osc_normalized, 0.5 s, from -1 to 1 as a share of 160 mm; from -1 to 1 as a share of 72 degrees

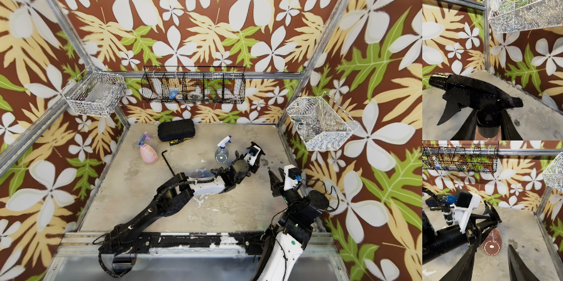R 235 -330 231, 97 21 -15, 22 -98 2, 42. L 372 -296 161, 74 -68 -2, -68 -74 -1, 30. Camera -48 -54 797, 62 -1 -78, 0 -100 1

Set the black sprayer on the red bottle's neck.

[0.114, 0.009, 0.042, -0.129, 0.192, 0.072, 0.11, -0.003, 0.004, -0.072, 0.000, 0.000, 0.000, 1.00]
